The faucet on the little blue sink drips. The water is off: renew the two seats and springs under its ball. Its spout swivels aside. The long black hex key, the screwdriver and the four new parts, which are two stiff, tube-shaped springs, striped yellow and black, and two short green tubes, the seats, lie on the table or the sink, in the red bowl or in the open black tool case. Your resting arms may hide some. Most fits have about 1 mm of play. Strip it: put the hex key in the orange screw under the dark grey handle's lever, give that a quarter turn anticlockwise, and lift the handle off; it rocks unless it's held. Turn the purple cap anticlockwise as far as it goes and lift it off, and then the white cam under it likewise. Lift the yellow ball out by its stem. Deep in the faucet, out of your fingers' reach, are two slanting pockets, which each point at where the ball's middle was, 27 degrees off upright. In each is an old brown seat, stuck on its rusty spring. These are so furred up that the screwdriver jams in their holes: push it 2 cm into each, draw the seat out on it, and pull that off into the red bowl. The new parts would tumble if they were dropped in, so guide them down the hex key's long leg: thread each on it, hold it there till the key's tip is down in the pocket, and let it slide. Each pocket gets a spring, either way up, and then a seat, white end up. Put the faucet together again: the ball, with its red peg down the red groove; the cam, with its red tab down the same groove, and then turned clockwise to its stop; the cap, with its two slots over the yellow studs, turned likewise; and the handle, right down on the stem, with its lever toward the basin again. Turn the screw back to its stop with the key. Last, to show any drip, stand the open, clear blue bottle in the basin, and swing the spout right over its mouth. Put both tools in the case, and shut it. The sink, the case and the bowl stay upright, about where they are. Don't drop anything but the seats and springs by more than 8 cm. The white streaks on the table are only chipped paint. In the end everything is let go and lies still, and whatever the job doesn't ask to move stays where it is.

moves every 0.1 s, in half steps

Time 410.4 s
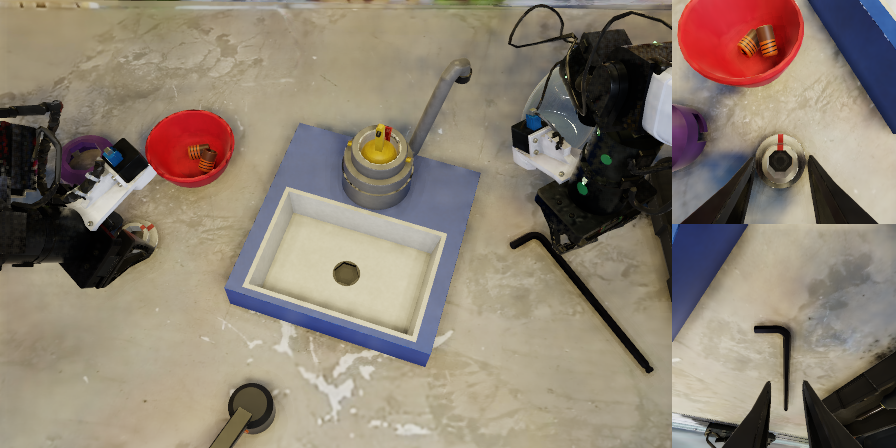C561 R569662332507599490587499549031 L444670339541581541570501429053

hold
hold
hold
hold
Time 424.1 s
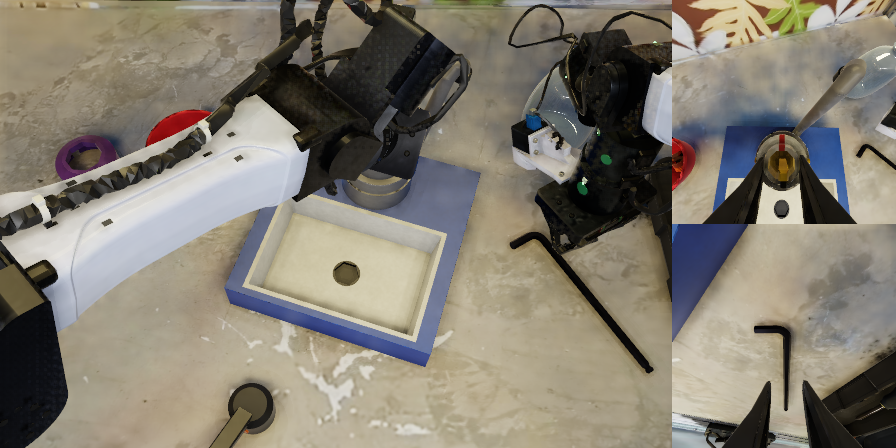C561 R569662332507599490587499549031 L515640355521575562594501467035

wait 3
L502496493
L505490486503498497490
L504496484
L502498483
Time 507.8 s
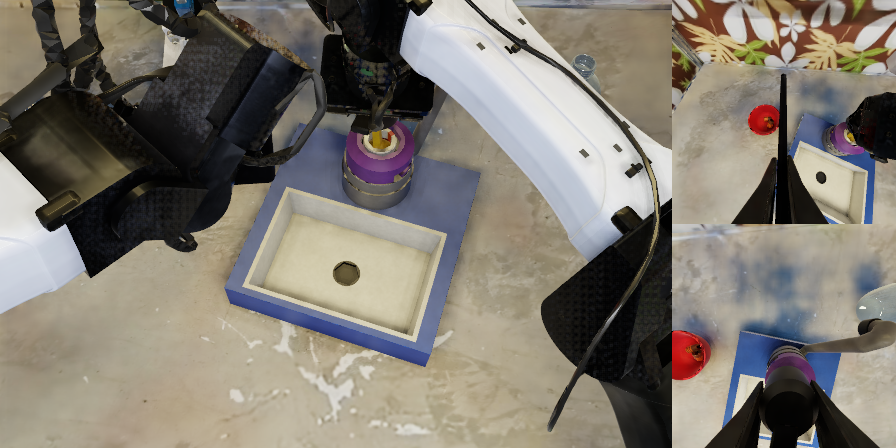C561 R515634358507594534599497487046 L476615339493564576600502507010

R495488495508500506490
R493482498508500506490
R490478503508500506490
R492480500505500505490
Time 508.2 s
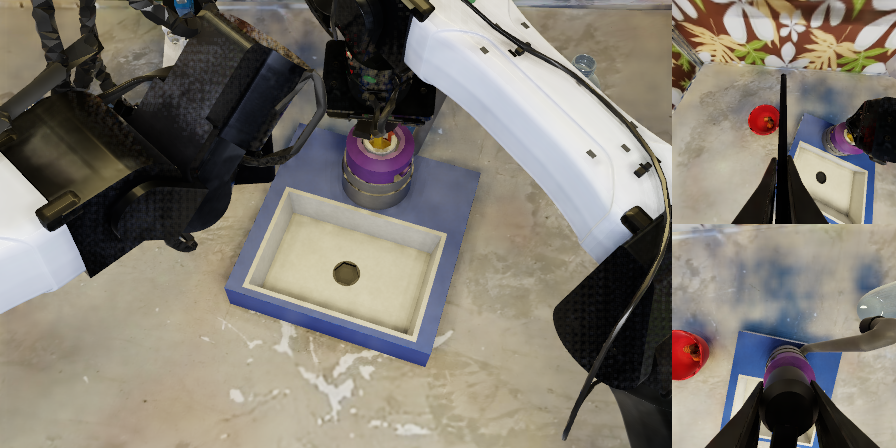C561 R515634358507594535599498487046 L476615339493564576600502507010

R494480500505500505490
R494480500505500505490
R494480500505500505490
R493484498505500505490
R495490497
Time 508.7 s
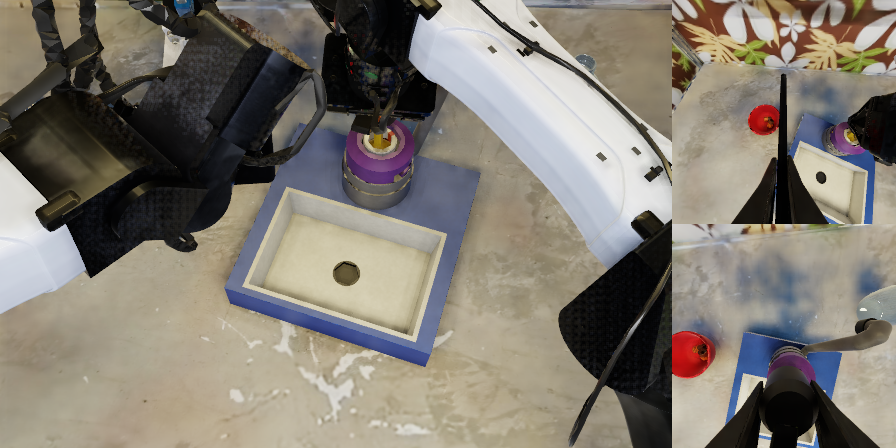C561 R515631358504593537599500487046 L476615339493564576600502507010

hold
R500508500
R502512499
R502510499
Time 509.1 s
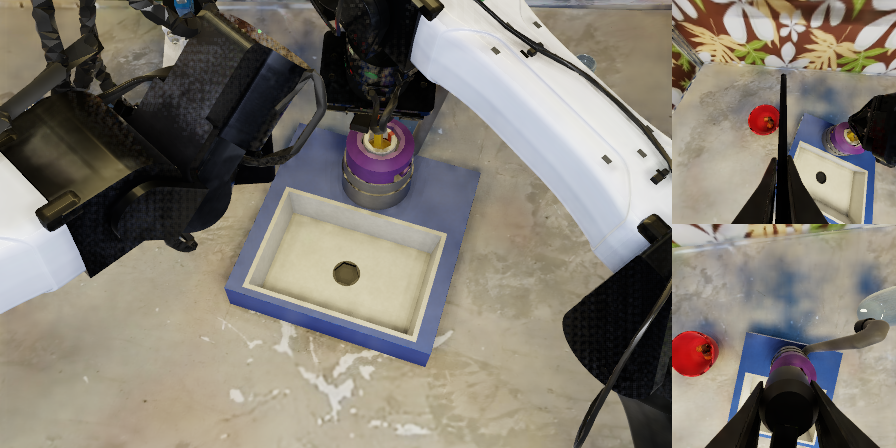C561 R514631357504592538599501488046 L476615339493564576600502507010

R502510499
R500504500
R500504500
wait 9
R502510499
R501516498
R503522497
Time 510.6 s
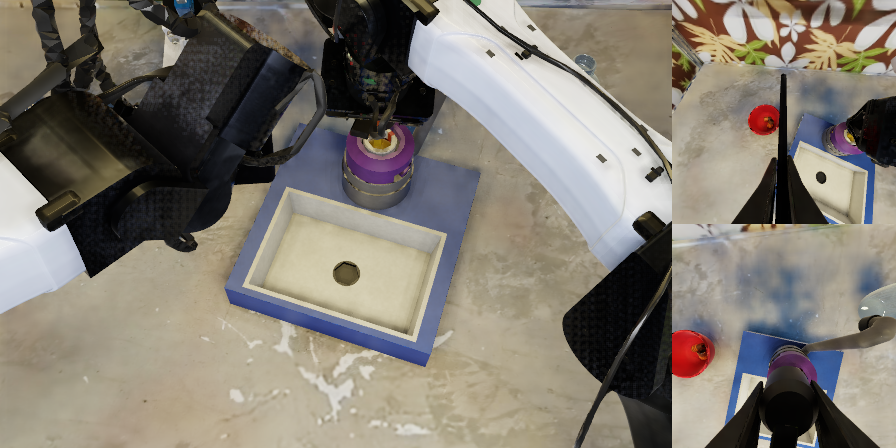C561 R515634357505593536599499487046 L476615339493564576600502507010

R503518495501502502490
R502508493
R504506491
R505510488
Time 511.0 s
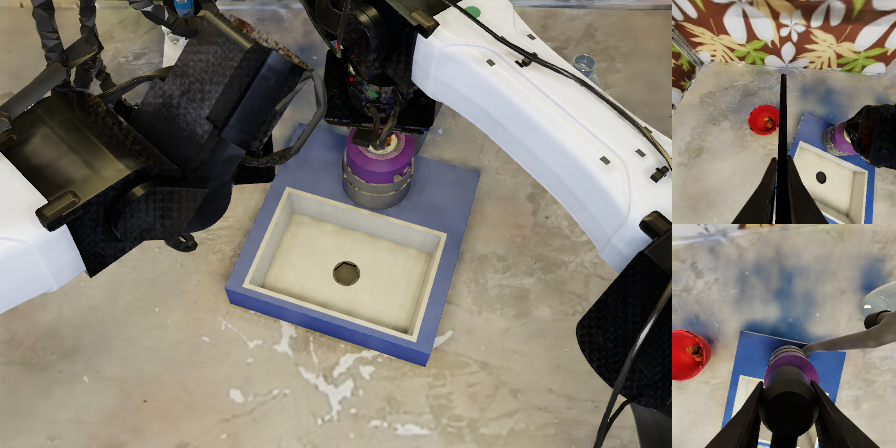C561 R515635357505592538599501487046 L476615339493564576600502507010

R506514486
R508520483498498499490
R507524481
R507524481495498497490
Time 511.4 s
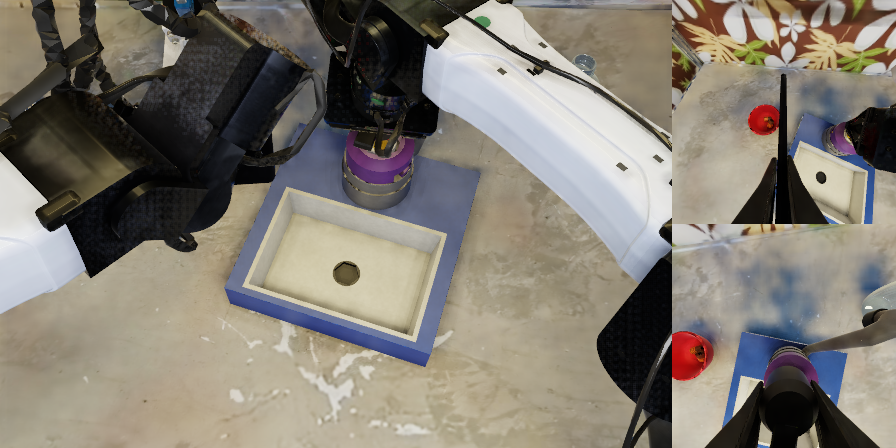C561 R515635356503591541599503486046 L476615339493564576600502507010

R506524484493498496490
R504524484492498494490
R506524484490498494490
R506524484490498494490
R504524484490498494490
R504524484490498494490
R504524484492498494490
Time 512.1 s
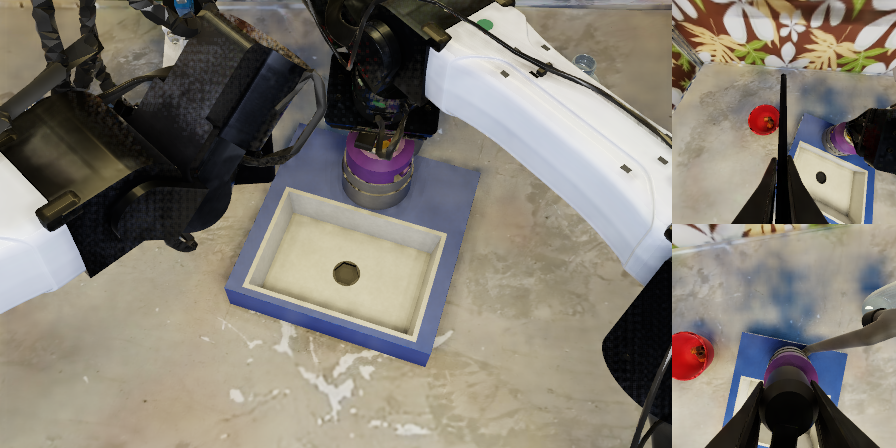C561 R515635356503591541599503486046 L476615339493564576600502507010

R504522484492498494490
R505504486493498496490
R504484491493498498490
R502466493
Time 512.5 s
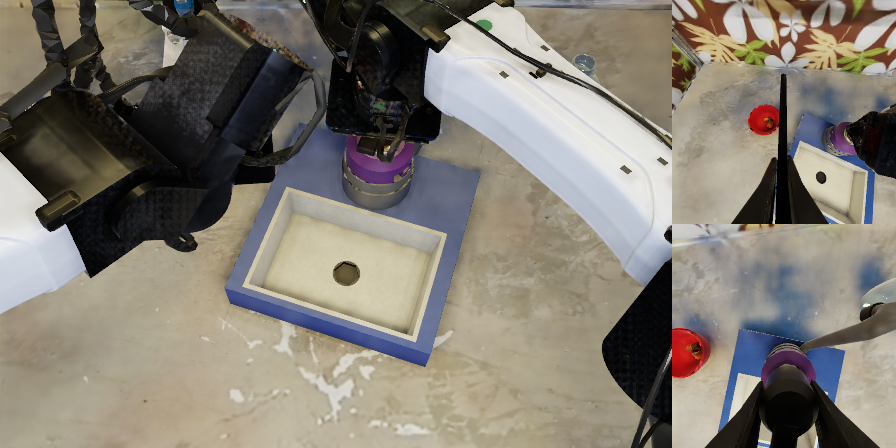C561 R516636354504592538599501487046 L476615339493564576600502507010

R499444502501500502490
R497428513507502504490
R502422516510504506490
R504444515509502504490
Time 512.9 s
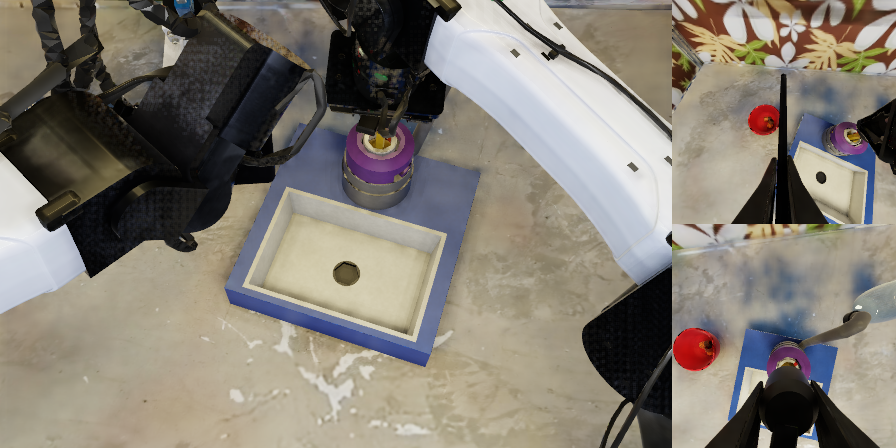C561 R515627355503592539599502487046 L476615339493564576600502507010

R505470511506502500490
R508488508
R505486511
R502484516507502502490
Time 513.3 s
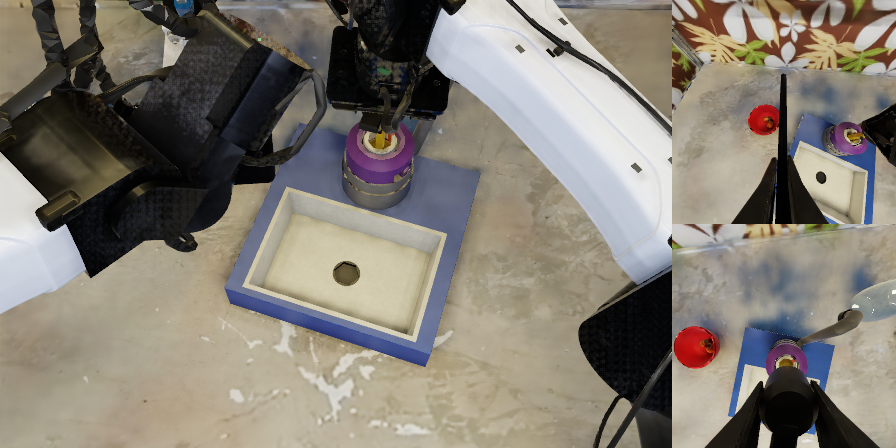C561 R516626354504593537599501487046 L476615339493564576600502507010

R501484518507502502490
R500484516509502502490
R501486512507502502490
R502490508
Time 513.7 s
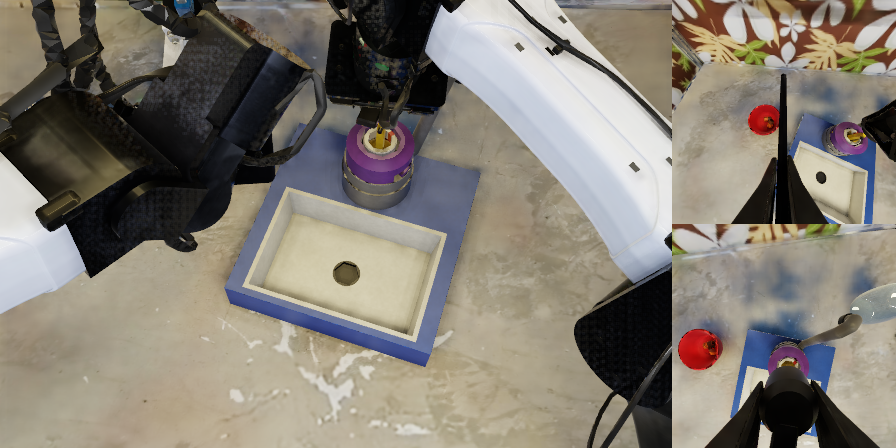C561 R516625355503592539599502487046 L476615339493564576600502507010

R502492508
R502492506
R501492504
R501494504
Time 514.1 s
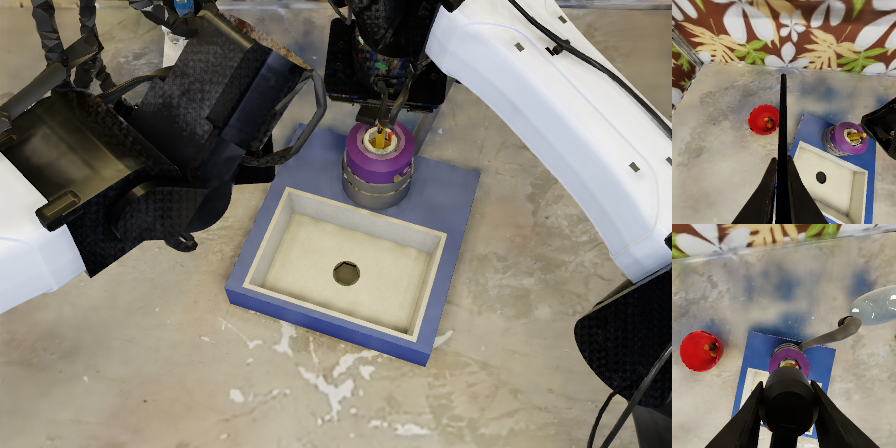C561 R516625356503592540599502486046 L476615339493564576600502507010

R502494501
R502494501
R502494499
R499496498
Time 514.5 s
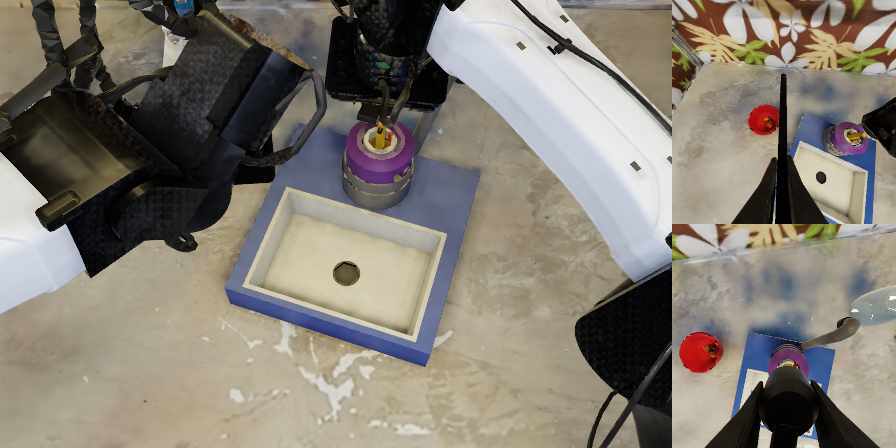C561 R516625356503592540599503486046 L476615339493564576600502507010

R499496498
R499496498
R499496498
R499496498
R499496498
R499496498
R499496498
R499496498
R498504494500494500490
R500508492500490500490
R499516488498488499490
R496512493498490501490
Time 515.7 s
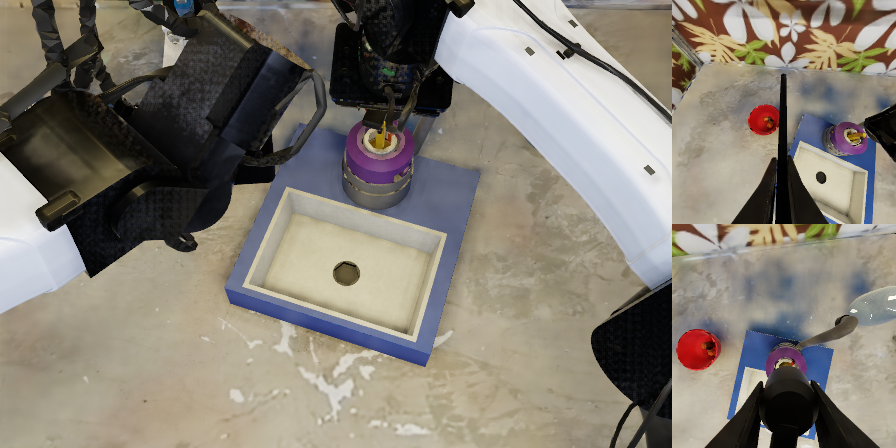C561 R517625355503591541599502488046 L476615339493564576600502507010

R493516496498490501490
R494522493496490499490
R497524490495488497490
R495520491496488499490
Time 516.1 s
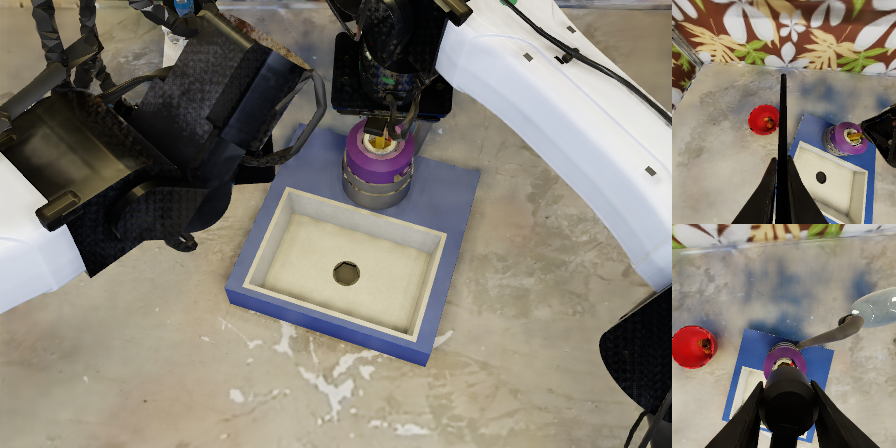C561 R517628354503592540600500491046 L476615339493564576600502507010

R496514493498490501490
R493508496499494502490
R493506498499494502490
R493506498
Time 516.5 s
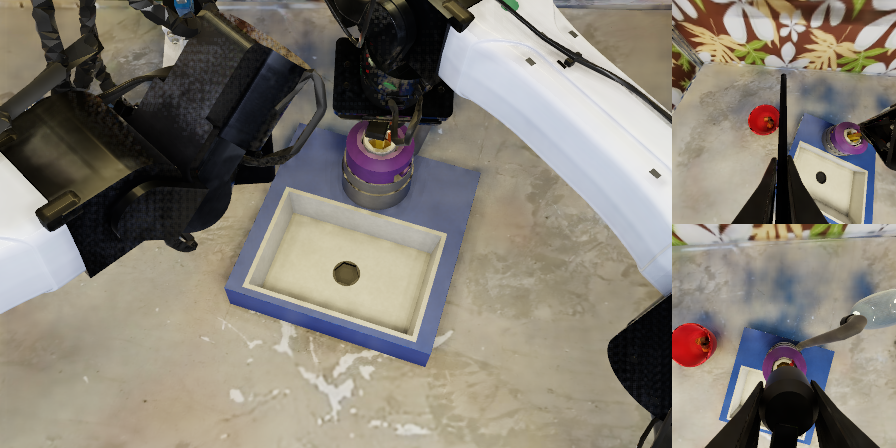C561 R517628354503591541600500493046 L476615339493564576600502507010

R495506495496496501490
R496508495
R498506494
R499506496
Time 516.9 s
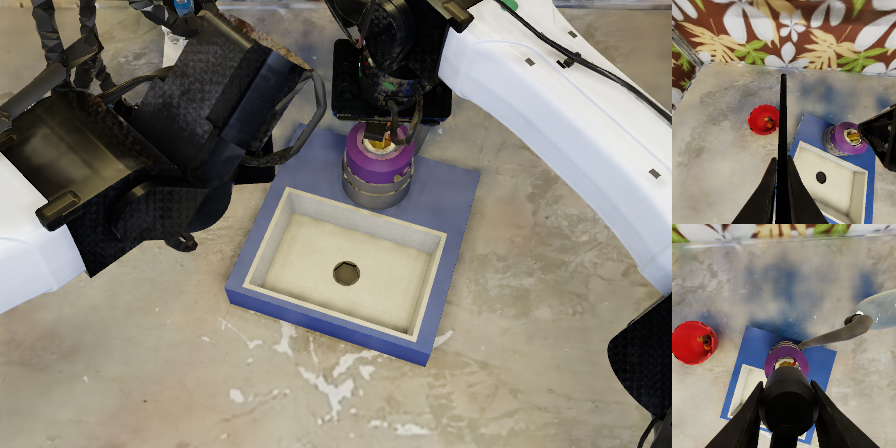C561 R516628354501592540600501494046 L476615339493564576600502507010

R499504498
R501504498
R502504499
R502504499
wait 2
R500508500
R501514502
R501520502
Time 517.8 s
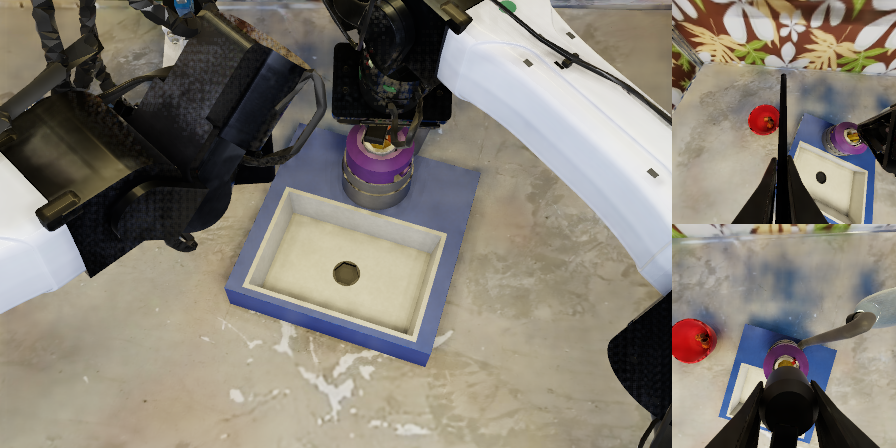C561 R516630353502592539600500494046 L476615339493564576600502507010

R499516504
R498506507
R496496509505498503490
R496496507
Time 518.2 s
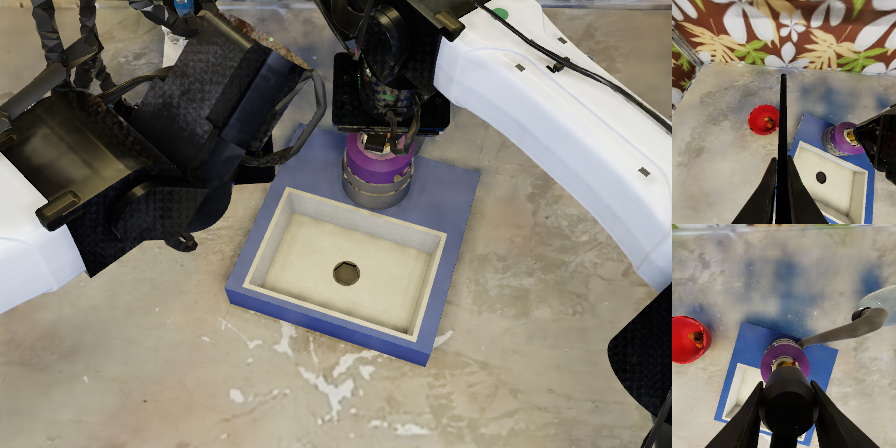C561 R517632353503593538600499495046 L476615339493564576600502507010

R498494507
R498492507
R499492504
R499494502
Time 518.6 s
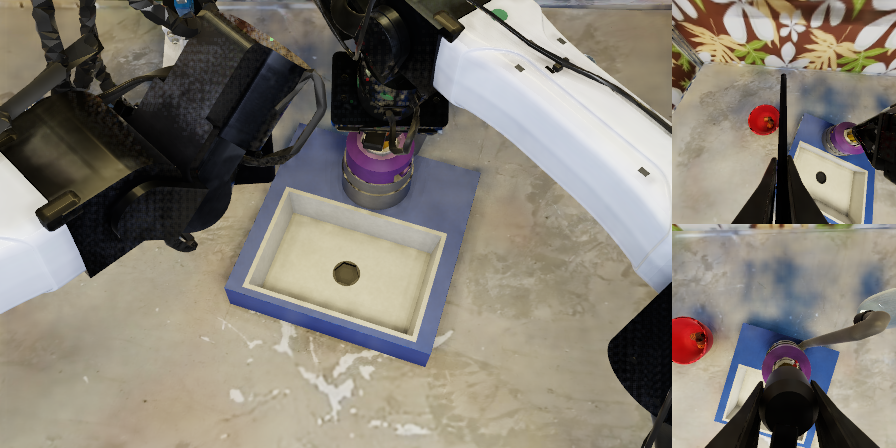C561 R516632354502592539600500496046 L476615339493564576600502507010

R501494502
R501496502
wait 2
R500504500
R500510500
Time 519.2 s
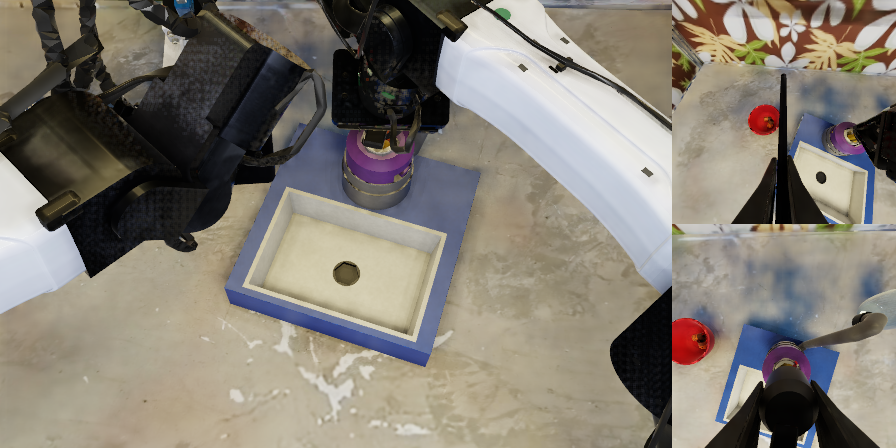C561 R516632354501592539600500495046 L476615339493564576600502507010

R498518499
R493522498497500503490
R494522500
R494522502
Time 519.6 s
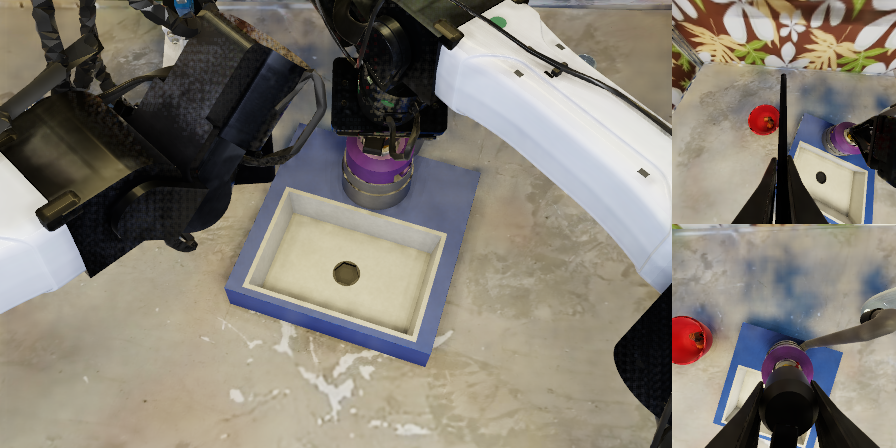C561 R516634354501592539600501496046 L476615339493564576600502507010

R499524502498500501490
R499518502
R501516504499502498490
R502518506
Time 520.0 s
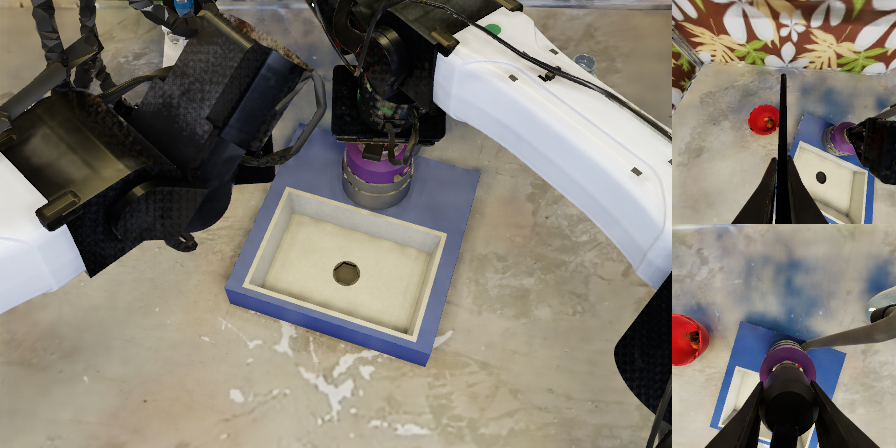C561 R516637354501592538600501496046 L476615339493564576600502507010

R502516506
R503514503
R503514503
R503512503
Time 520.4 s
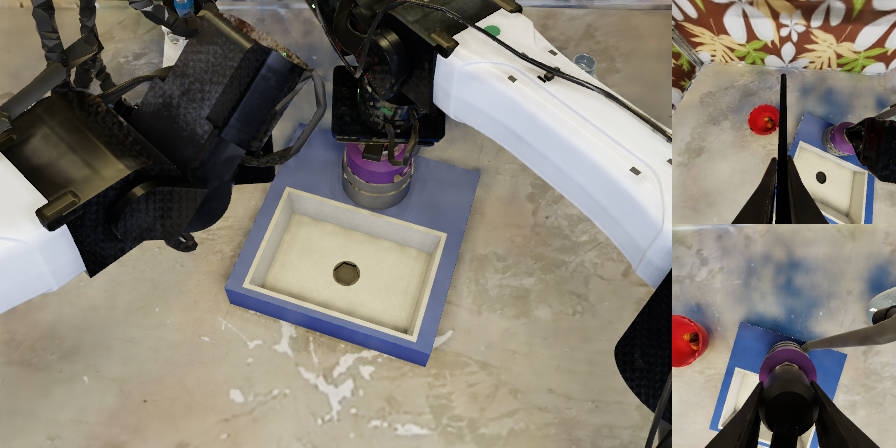C561 R516637354500592538600501496046 L476615339493564576600502507010

R502512501
R502510501
R502510501
R502510501
R502510501
R502510501
R502508501
R502508501
R501508502
R501508502
R501508502
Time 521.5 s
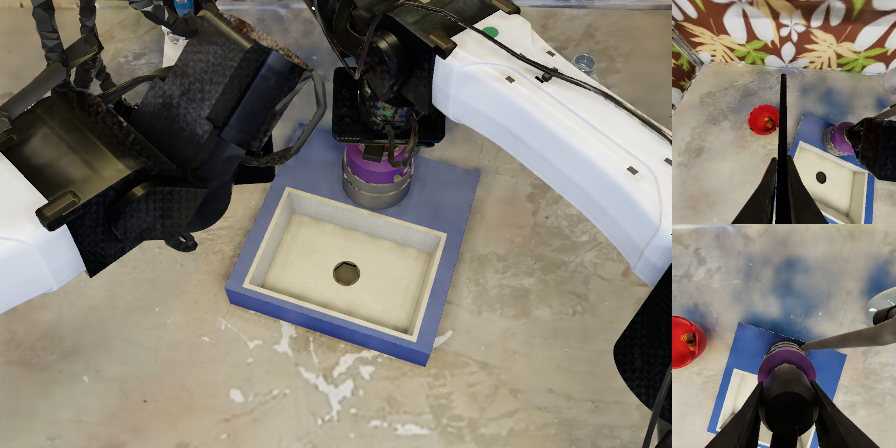C561 R516638354501592538600501495046 L476615339493564576600502507010

R500504500
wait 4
L507512473501504489491
L514524446502508479491
L521530426502512470491
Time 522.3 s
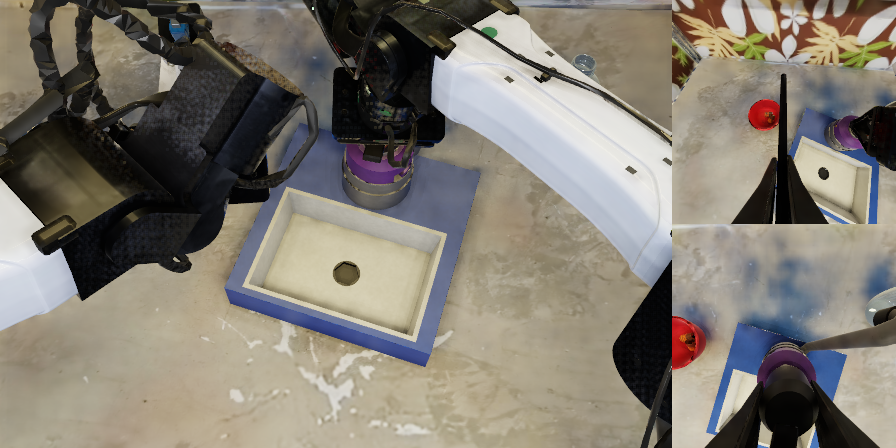C561 R516638355501592538600500495046 L475620335495565575600501506010

L531518419506514461491
L539512423508514454491
L537514432507512457491
L546520435504512453491
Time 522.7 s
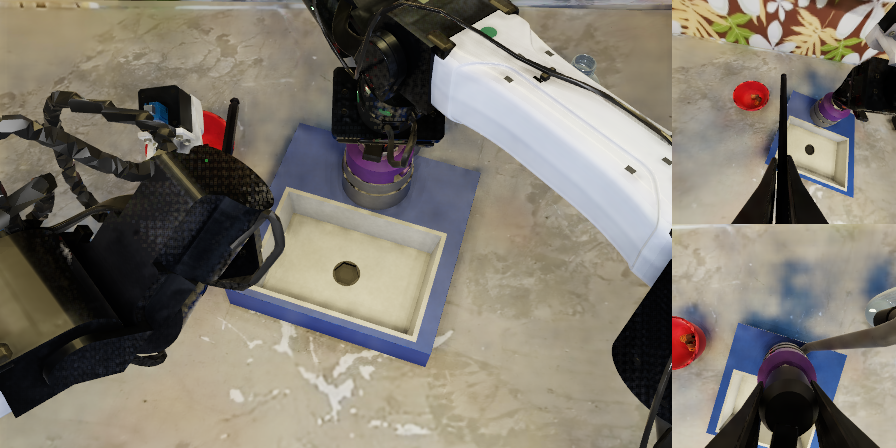C561 R516638355502592538600500495046 L478625322511564576599485499010

L558522438505514451491
L555520450504512455491
L565518457504512455491
L575514465505512451491
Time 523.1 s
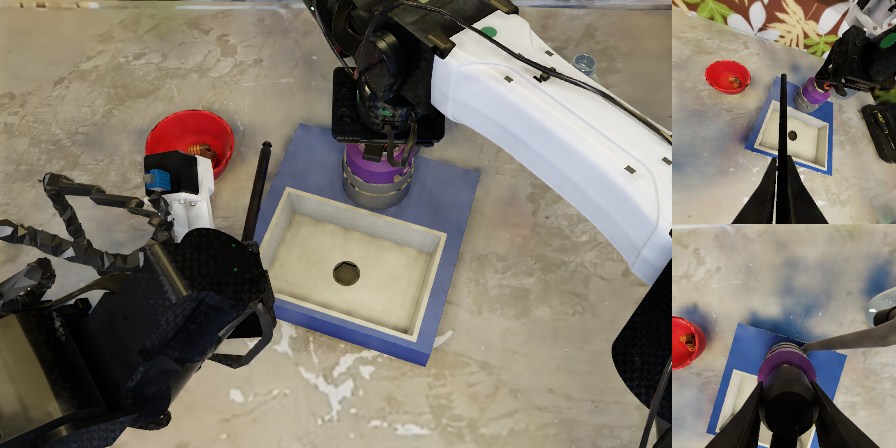C561 R516638355502592538600500495046 L484631313526560576595468493010

L571510470504512455491
L577510472504512453491
L581502478505512451491
L583506477504512453491
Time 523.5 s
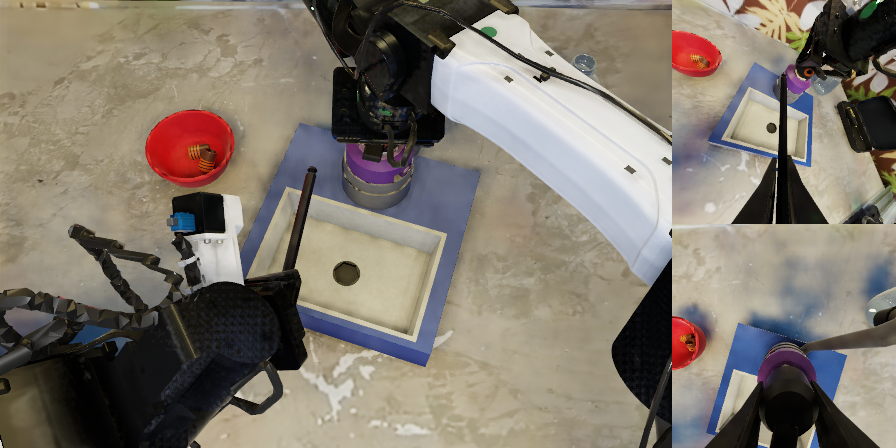C561 R516638355502592538600500495046 L494636309540553574587453487010

L575508492503510460491
L564498505502508464491
L555492512504508468491
L544488511503508474491
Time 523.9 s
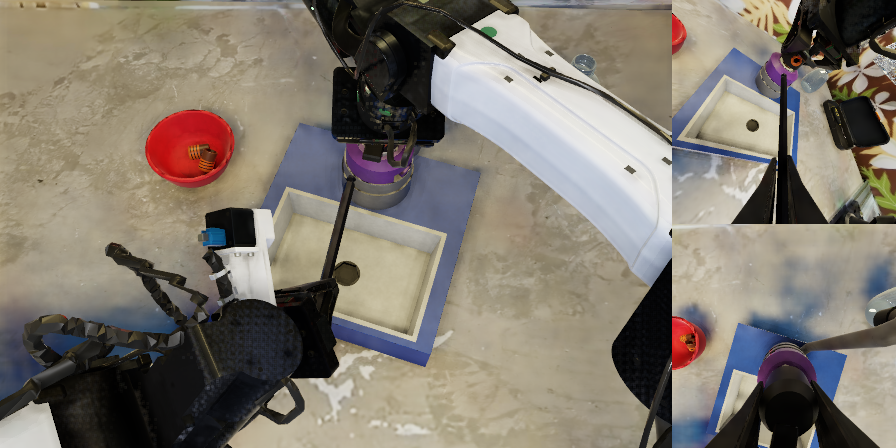C561 R516638355502592538600500495046 L502639309549548573580442484010

L532488512503506481491
L521490515502504485491
L517490516501504489491
L515490517502504491491
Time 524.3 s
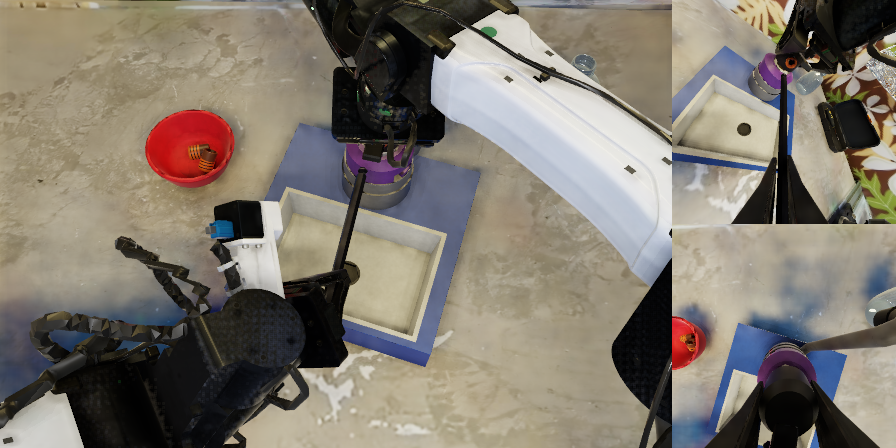C561 R516638355502592538600500495046 L504640312551546573578439484010

L517490516502504493491
L517486516502504493491
L518480512504504493491
L519476509506506492491
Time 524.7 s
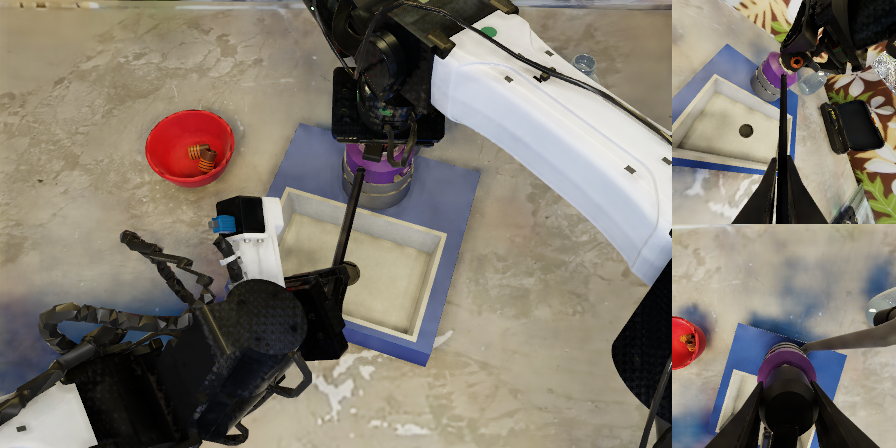C561 R516638355502592538600500495046 L504641313551547573578439485010

L518474505506506492491
L518476505504506493491
L516478504504504493491
L516478504504504493491
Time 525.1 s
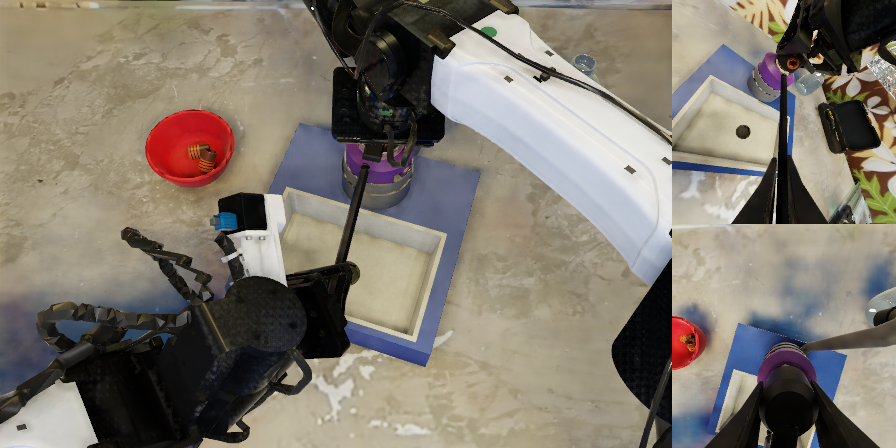C561 R516638355502592538600500495046 L505640313552545572577438484010

L511482503505504495491
L509488502
L504494501
L502496501
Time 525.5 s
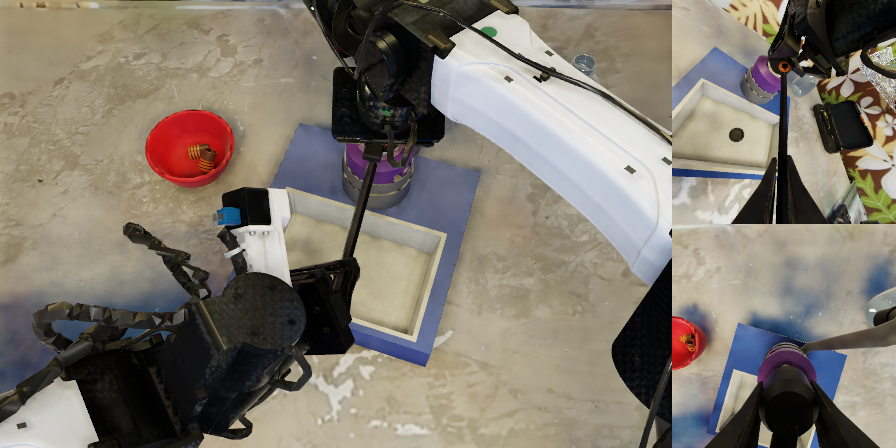C561 R516638355502592538600500495046 L506638314554543572575437481010

hold
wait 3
L500500506
L499498511
L499498511
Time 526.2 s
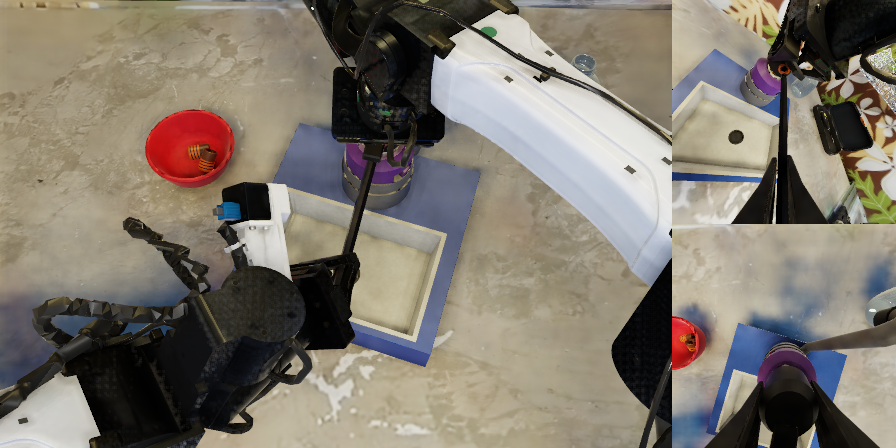C561 R516638355502592538600500495046 L506638315554543573575437482010

L501496512499500498491
L501498512
L503498510
L504498505
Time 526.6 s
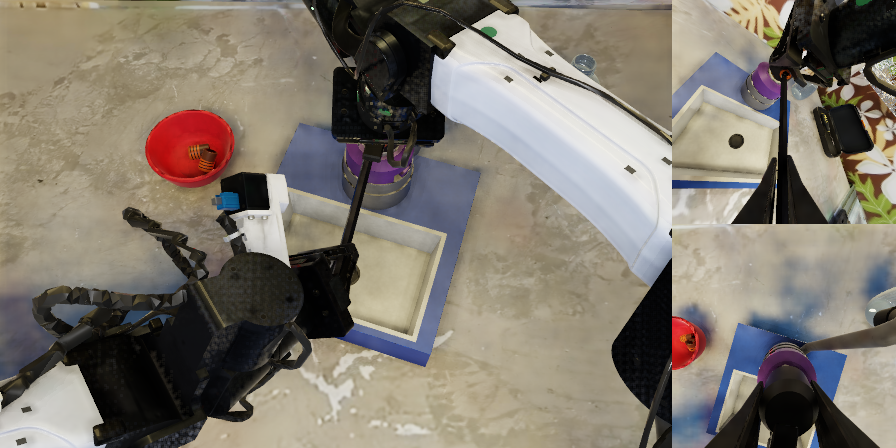C561 R516638355502592538600500495046 L506637317554543573575436482010

L504498501
L502498499
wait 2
L501496504501498498491
L500492506
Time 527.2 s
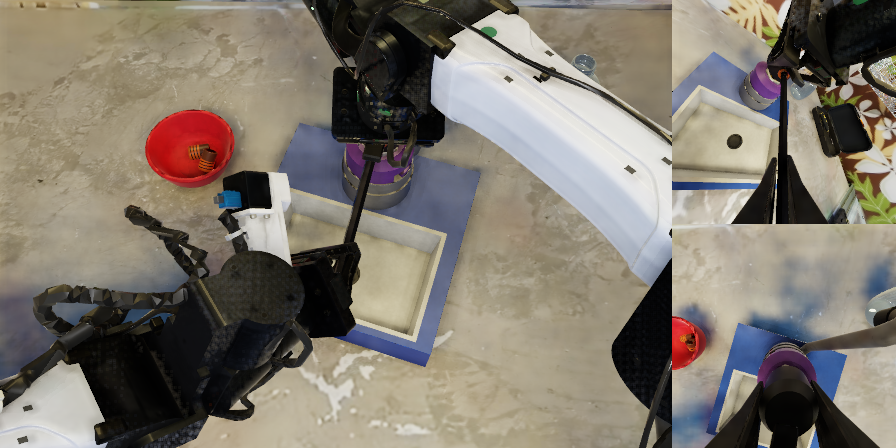C561 R516638355502592538600500495046 L507637317554542572574436482010

L501492510
L501494510
L502498508
L504504505
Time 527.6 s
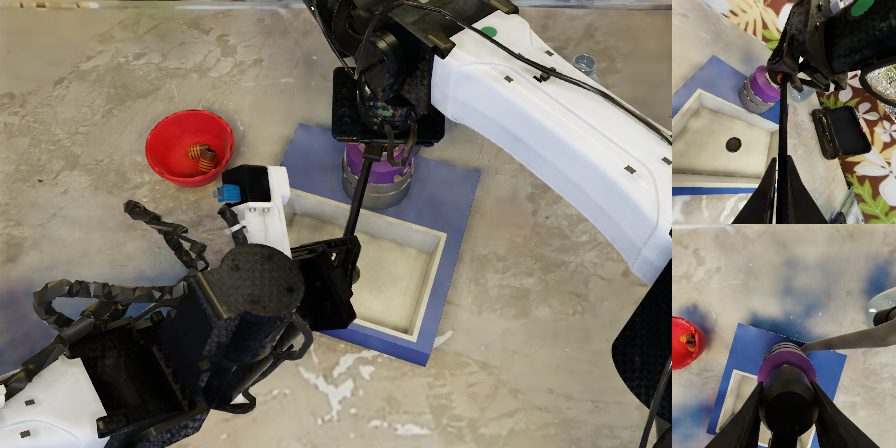C561 R516638355502592538600500495046 L507636318554542573574435482010

L503506503
L503506503
L501504504
hold
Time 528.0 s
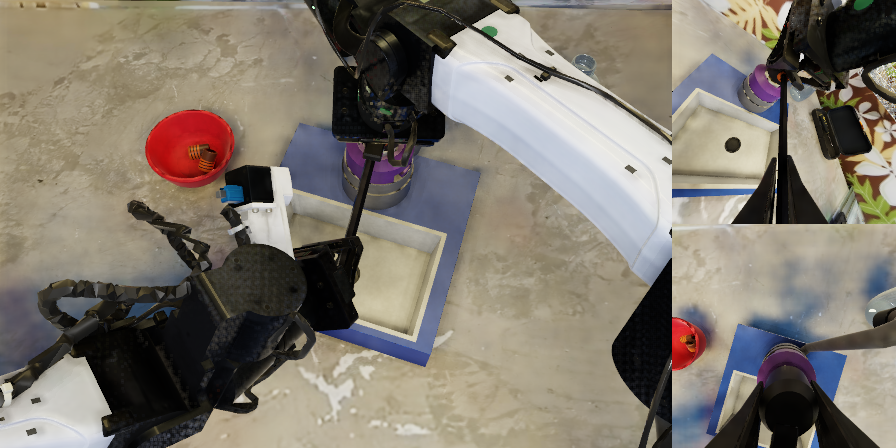C561 R516638355501592539600501495046 L507637319554542573574435482010

hold
hold
L499502504
L500502508
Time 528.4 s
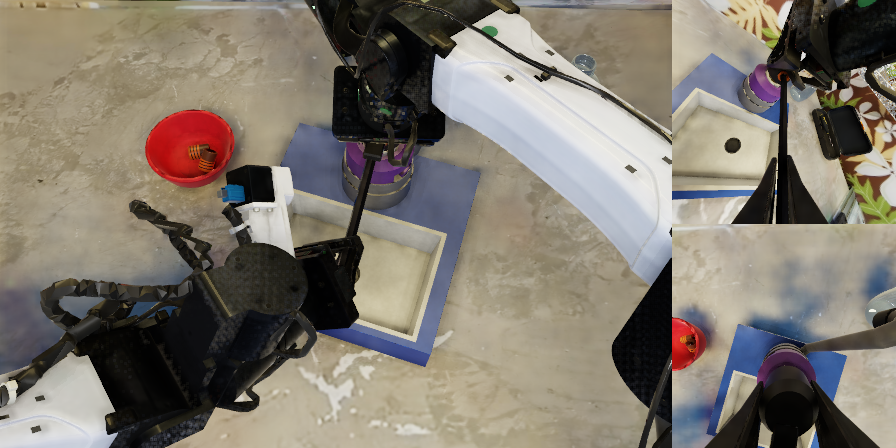C561 R516638355501592539600501495046 L507638319554542573574435482010

L501500510
L501498510501500502491
L502496506504500515491
L501496502508500529491
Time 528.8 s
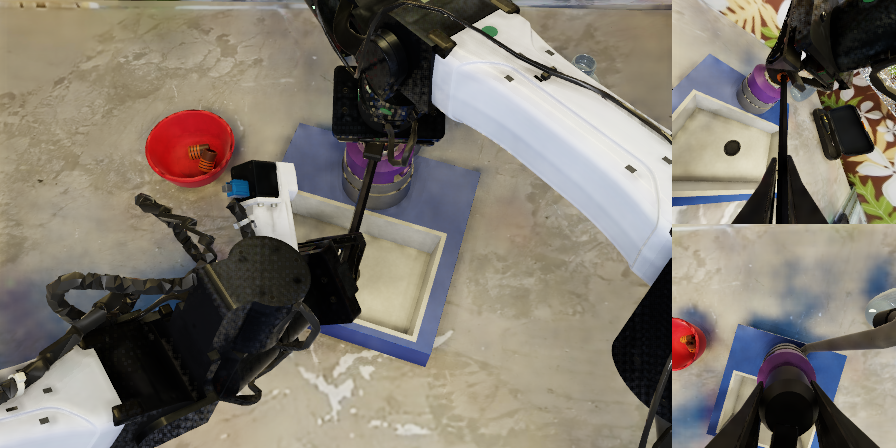C561 R516638355501592539600501495046 L508638320554543573576437481010

L500498500509500541491
L494498500513498548491
L493500498514498552491
L493500496515498554491
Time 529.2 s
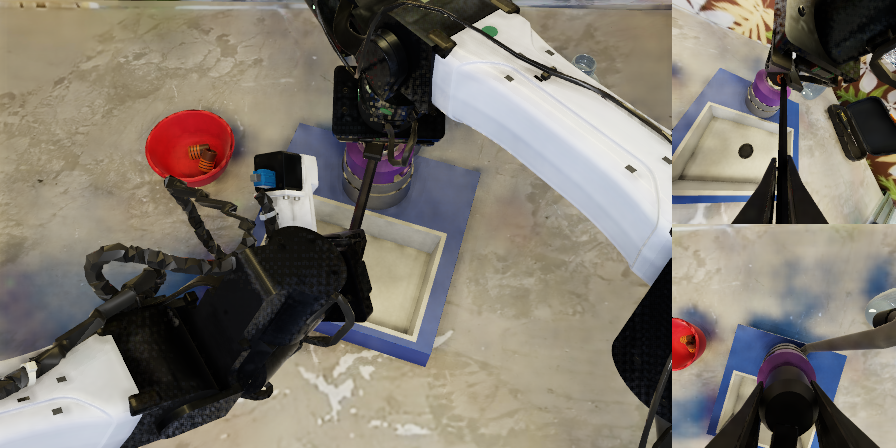C561 R516638355501592539600501495046 L508638321544550575587455479010

L491498496515498554491
L491498496515500554491
L491498496515500554491
L490498494515500554491
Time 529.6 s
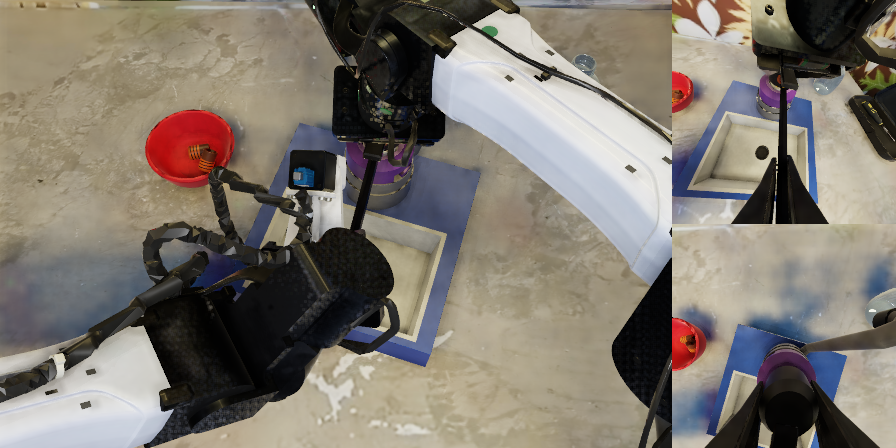C561 R516638355501592539600501495046 L507637322531554578595479477010

L490498494515500556491
L490496493515500556491
L488496493515500556491
L488496493514500556491
